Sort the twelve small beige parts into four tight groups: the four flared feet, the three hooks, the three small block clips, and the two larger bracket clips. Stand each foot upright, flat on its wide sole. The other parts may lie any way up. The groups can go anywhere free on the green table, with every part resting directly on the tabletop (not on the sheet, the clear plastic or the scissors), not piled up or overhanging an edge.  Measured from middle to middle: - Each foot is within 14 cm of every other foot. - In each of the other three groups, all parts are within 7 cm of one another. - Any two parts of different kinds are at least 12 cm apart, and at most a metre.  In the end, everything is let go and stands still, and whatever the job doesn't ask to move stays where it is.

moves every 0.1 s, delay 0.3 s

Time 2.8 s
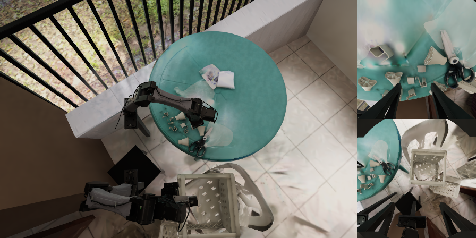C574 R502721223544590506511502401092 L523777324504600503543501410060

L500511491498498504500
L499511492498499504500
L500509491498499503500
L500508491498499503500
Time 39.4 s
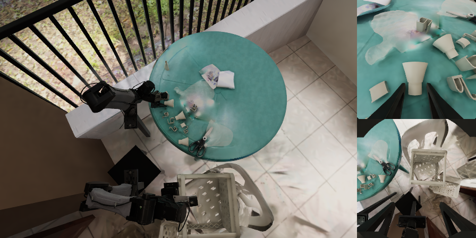C574 R502721223544590506511502401092 L479794359577564496496499400044

hold
hold
hold
L500499501501500500460
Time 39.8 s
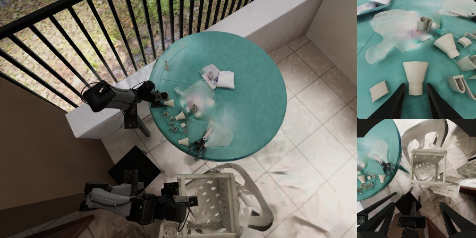C574 R502721223544590506511502401092 L479794359577564497497499400044

L500499501500500500460
L500499500500500500478
L500499500500500500478
L500499500500500500478
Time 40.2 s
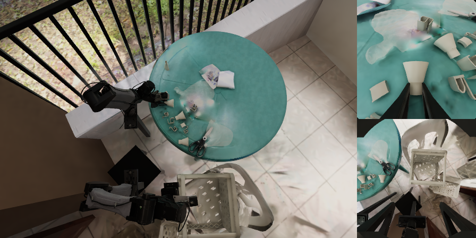C574 R502721223544590506511502401092 L479794359577564497497499400024

L500485500
L500471500501500501490
L500460501504503508490
L497462499504506517490
L491474497504508527490
L485484498505508531490
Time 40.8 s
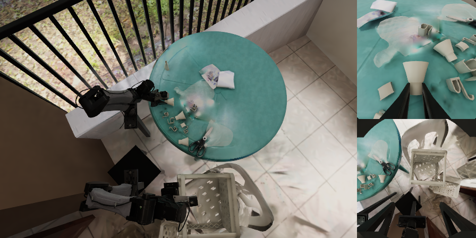C574 R502721223544590506511502401092 L481787361579561500497503400024

L483491505507508533490
L484493512508509533490
L486496520510510532490
L488498525510511530490
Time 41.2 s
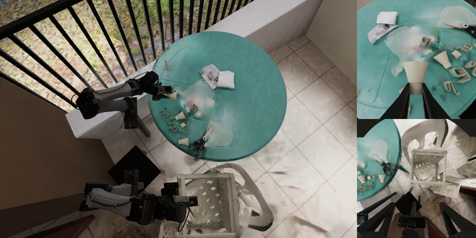C574 R502721223544590506511502401092 L484772363569572500490510401024

L489501528511512529490
L490503530511512528490
L490504533511512528490
L489504534511511529490
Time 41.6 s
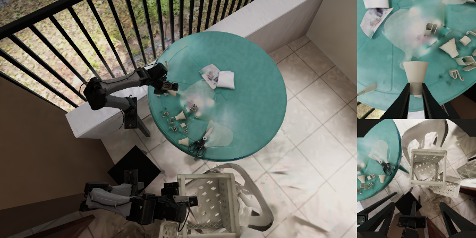C574 R502721223544590506511502401092 L485769370547588503479514403024

L489503536511511529490
L489502536510511529490
L488502535510511529490
L487502535510510530490
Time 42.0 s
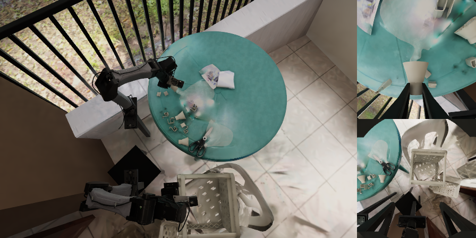C574 R502721223544590506511502401092 L487769381526596510466519408024

L486502535510510531490
L486501536510510531490
L485501535509511532490
L485500534509511532490
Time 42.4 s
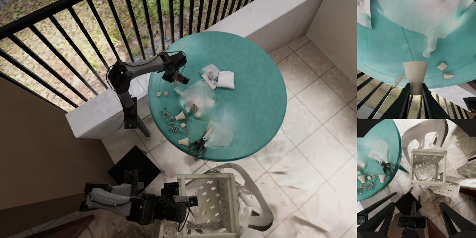C574 R502721223544590506511502401092 L490769393506598520454520414024

L484502534509511533490
L484505534509510534490
L483511531509510534490
L483516528509510534490
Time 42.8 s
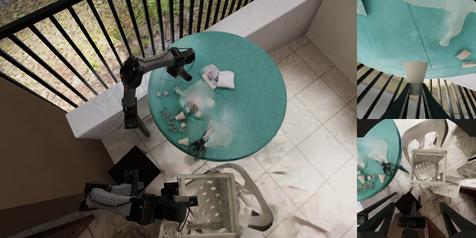C574 R502721223544590506511502401092 L492769405487594531442519420024

L482512517506508528490
L483513510504507523490
L485512505502506519490
L487515502502505517490
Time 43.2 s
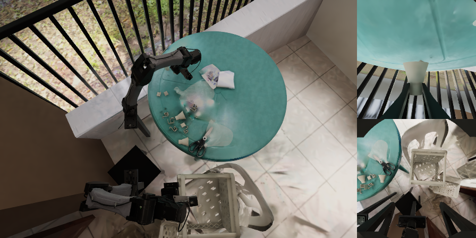C574 R502721223544590506511502401092 L492774415468585542434512426024

L488519501501505516490
L490519499500505515490
L490515498500504513490
L490514497499504512490
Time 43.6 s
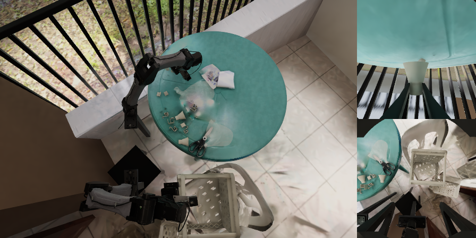C574 R502721223544590506511502401092 L491777418461579547431508428024

L490514497499504511490
L490516496498503511490
L490518496498503511490
L490517496498503511490
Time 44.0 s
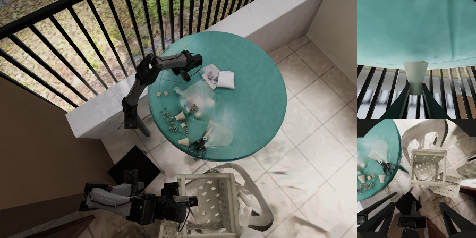C574 R502721223544590506511502401092 L491779418459578548430507429024

L489514495498503510490
L490510495498503510490
L490508495498503510490
L490507496498503510490
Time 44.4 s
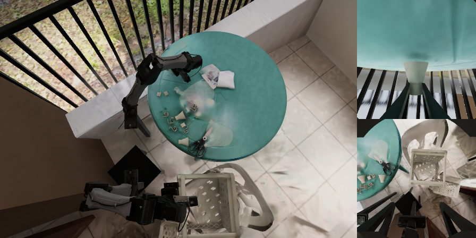C574 R502721223544590506511502401092 L491782419459577549429507429024

L490507496498503510490
L490507495498503509490
L491504495498502508490
L493501497498501506490
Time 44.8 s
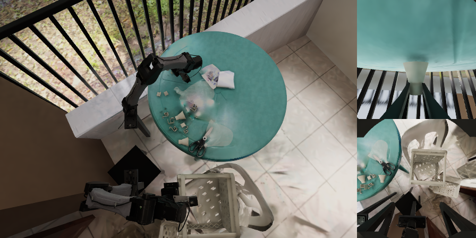C574 R502721223544590506511502401092 L490783419458577549429506430024

L495499498499500504490
L497499499
hold
hold
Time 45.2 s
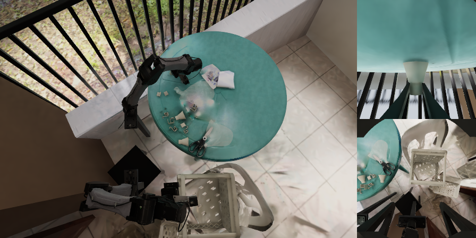C574 R502721223544590506511502401092 L489785418455574549427501432024

L501498501
L502498501
L502498501
L502499501
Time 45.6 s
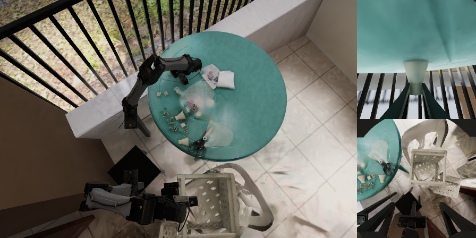C574 R502721223544590506511502401092 L488785417453574548427498432024

hold
hold
hold
L501500500500500499526
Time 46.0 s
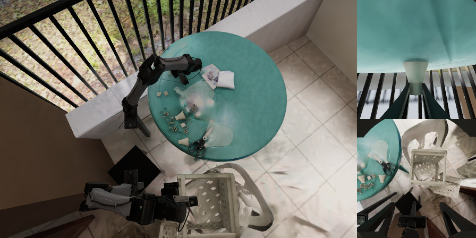C574 R502721223544590506511502401092 L488785417453574549427499432024

L501500500500500499526
L501500500500500499521
hold
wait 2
L504485496
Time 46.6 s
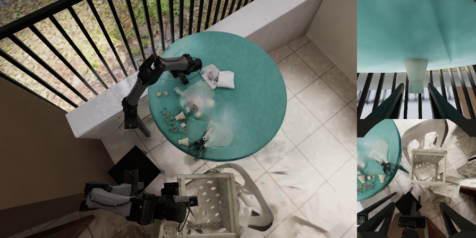C574 R502721223544590506511502401092 L488785417453574549427499432048

L507469492499500498500
L508464479497500496500
L505465465494500495500
L500468457493499495500
L499474452492499493500
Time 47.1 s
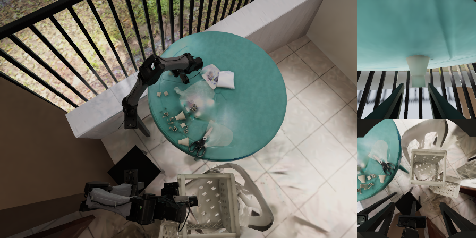C574 R502721223544590506511502401092 L490781417454574549427500432048

L496482450492498493500
L493490448491498493500
L493495447490497493500
L494497447490497492500
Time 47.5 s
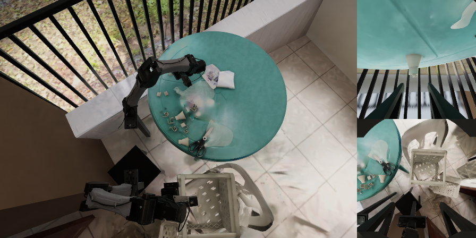C574 R502721223544590506511502401092 L493774406459579546425500433048

L495496448491497492500
L495496448491497491500
L496497448491497491500
L496497448491496491500
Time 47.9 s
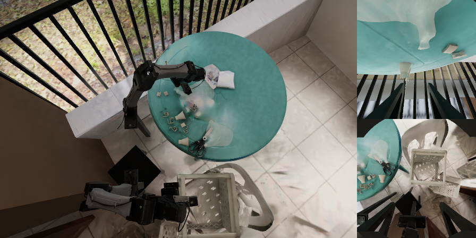C574 R502721223544590506511502401092 L493774391463584540425499434048

L498498449490496490500
L498499449490496490500
L499499449490496489500
L501499449490496489500
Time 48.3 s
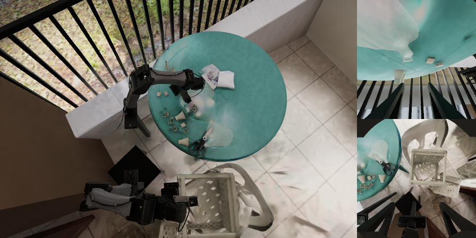C574 R502721223544590506511502401092 L493775376468588534424498435048

L502499449490496488500
L502500449490496488500
L502500449490496488500
L503500449489496488500
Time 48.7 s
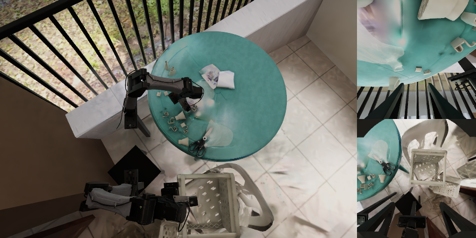C574 R502721223544590506511502401092 L493775362474592528424498435048

L504500449489495489500
L503500449489495489500
L503500448489495489500
L503500448488496489500
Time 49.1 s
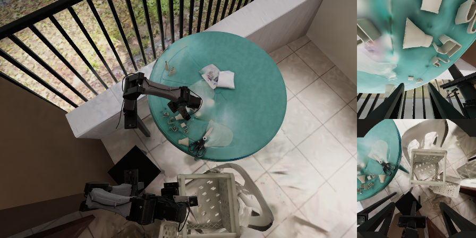C574 R502721223544590506511502401092 L493776347480596521424499435048

L504500450488496488500
L504501455488495489500
L504501460489495490500
L505500466490496491500
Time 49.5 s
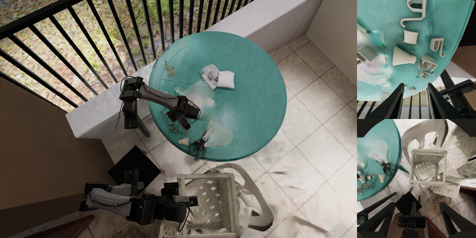C574 R502721223544590506511502401092 L493777332487598515424499435048

L505499472491496492500
L504502478492497493500
L503504483492497494500
L502505486493498494500
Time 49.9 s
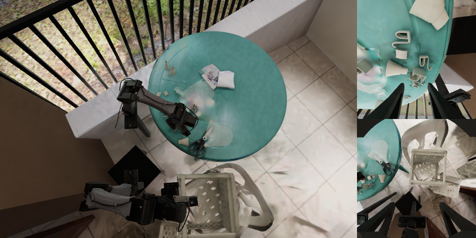C574 R502721223544590506511502401092 L494779322492599509425500434048

L503504487493498494500
L504504486493499494500
L505503486493499494500
L504504486494499494500
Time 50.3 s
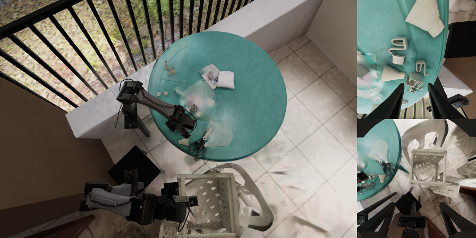C574 R502721223544590506511502401092 L493782319494600507426500433048

L504502488494499495500
L503500490494499496500
L503498491494499496500
L502498492495499496500
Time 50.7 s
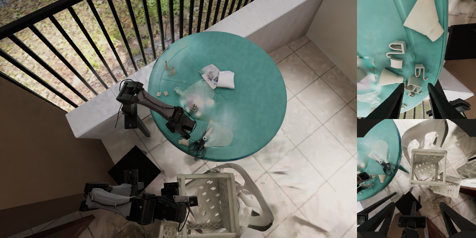C574 R502721223544590506511502401092 L494784317496600506426501433048

L502498493495499497500
L502498493495499497500
L502497493496500497500
L502496495497500497500
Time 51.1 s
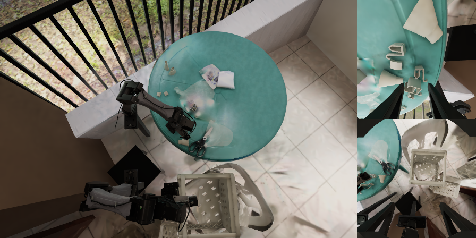C574 R502721223544590506511502401092 L494784317496600505426501433048

L502496496498500498500
L501498498
hold
hold
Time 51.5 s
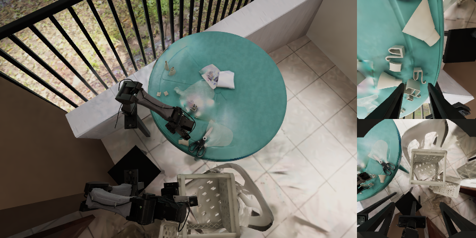C574 R502721223544590506511502401092 L494784315499600502426500432048

hold
L499508500
L498516499500501500500
L498516499
L499517499
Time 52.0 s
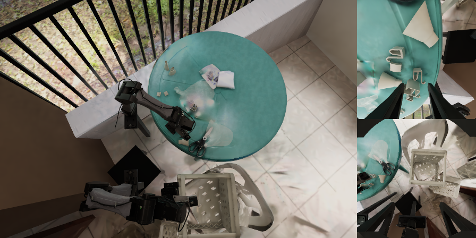C574 R502721223544590506511502401092 L495784315499600501426500432048

L502516498
L501517499
L500517499
L500518500
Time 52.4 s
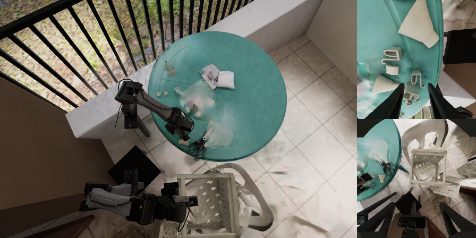C574 R502721223544590506511502401092 L494787315500600500426500433048

L499519500
L499518501502501503500
L498518501502501503500
L498519501502500503500
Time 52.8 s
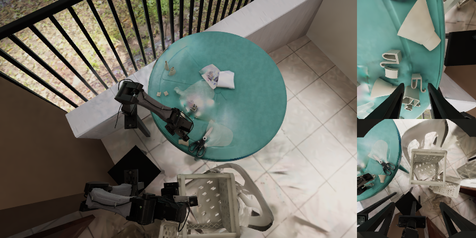C574 R502721223544590506511502401092 L494789314502600500426501433048

L497518502502500503500
L497516502502500503500
L498513502502500503500
L498511502502500503500
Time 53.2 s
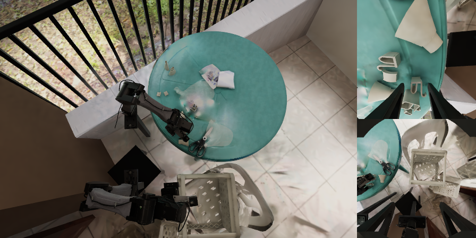C574 R502721223544590506511502401092 L494791314502600499425501433048

L497511503502500504500
L497511503502500504500
L498509502502500503500
L499504502
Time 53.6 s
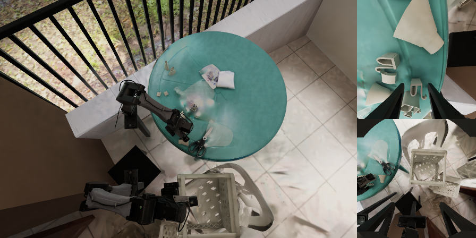C574 R502721223544590506511502401092 L494792314502600500425501433048

hold
hold
hold
L501500501500500500460
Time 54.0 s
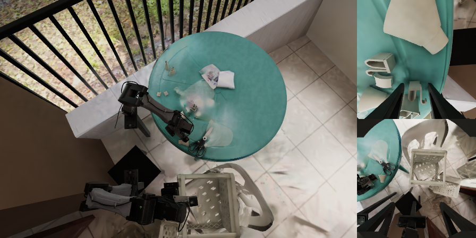C574 R502721223544590506511502401092 L493795314499600501425500433048

L501500501500500500460
L501500501500500500473
L501500501500500500478
L501500501500500500478
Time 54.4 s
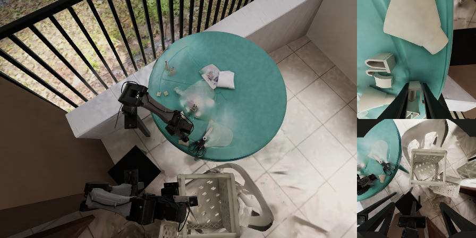C574 R502721223544590506511502401092 L493795314499600501425500433026

L501500500500500500478
L501485500
L501471500
L514456498
L525445497
L534456497
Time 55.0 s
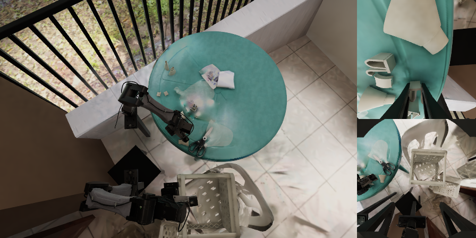C574 R502721223544590506511502401092 L494794314499600501425500433023

L533477501502501503490
L527499505503501508490
L514504506503501508490
L519502504502501505490
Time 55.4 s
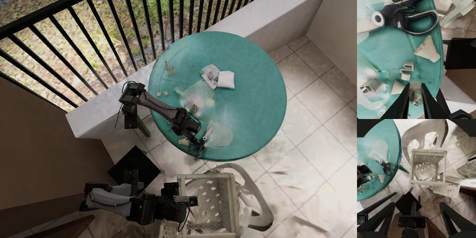C574 R502721223544590506511502401092 L507779310506600498426503433023

L525502502502501503490
L534505500501501503490
L524506503501501503490
L512512506502501504490
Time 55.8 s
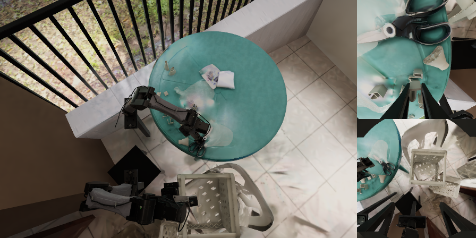C574 R502721223544590506511502401092 L516782310502600500426501433023

L503514507502501504490
L503517505501502503490
L505516504
L507513504
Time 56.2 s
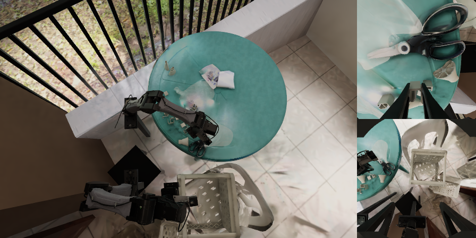C574 R502721223544590506511502401092 L525785308501600500426501433023

L508508503
L507507503
L505507503
L505509504
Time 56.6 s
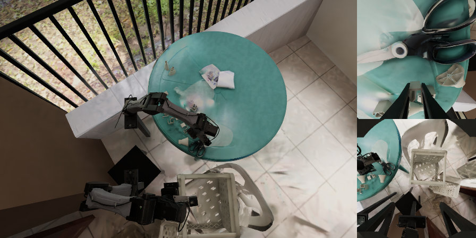C574 R502721223544590506511502401092 L525791309498600501425499434023

L503511504
L501514505
L499512505
L499509505
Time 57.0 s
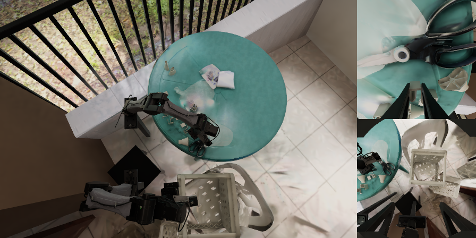C574 R502721223544590506511502401092 L526792308500600500425500434023

L499506505
L499505505
L498505506
L498505506
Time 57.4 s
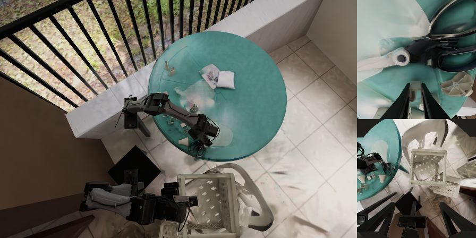C574 R502721223544590506511502401092 L527794308500600500425500434023

L498505505
L499503503
L499502501
hold
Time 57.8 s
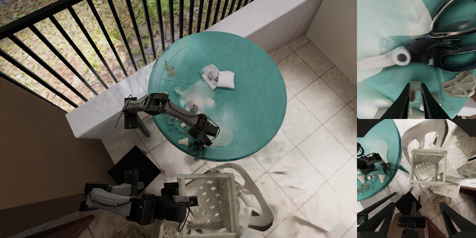C574 R502721223544590506511502401092 L526795309500600500425500434023

hold
L499500500500500500517
L499500500500500500517
L499500500500499500515
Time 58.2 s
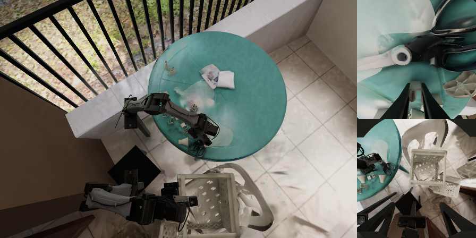C574 R502721223544590506511502401092 L526795310499600501425500434023

hold
L502498499
L502498499
L501482499
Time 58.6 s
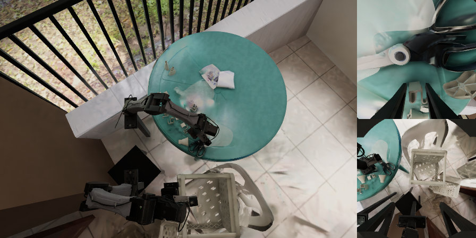C574 R502721223544590506511502401092 L526796310499600501425499434039

L501466500
L489453507500505500508
L476444515500510500508
L463453522500512500513
L461465523500512499509
L465480520500511500505
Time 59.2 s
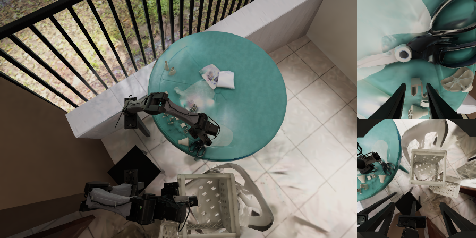C574 R502721223544590506511502401092 L526791310499600501424499435044

L475489515500510499500
L486490510499508497500
L492490507499506495500
L496489505498505494500
